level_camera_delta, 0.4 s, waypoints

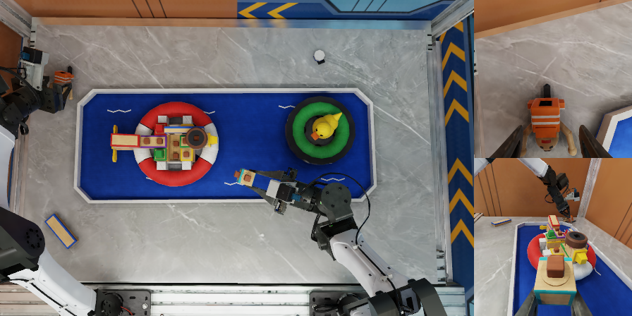R 40 720 21, -94 10 32, 31 -11 95, 31. L -462 806 272, 17 76 63, 96 2 -29, 59. Camera 860, 1 100 10, 100 -1 0

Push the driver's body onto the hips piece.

R500500500500500500469 L499515518501498501501
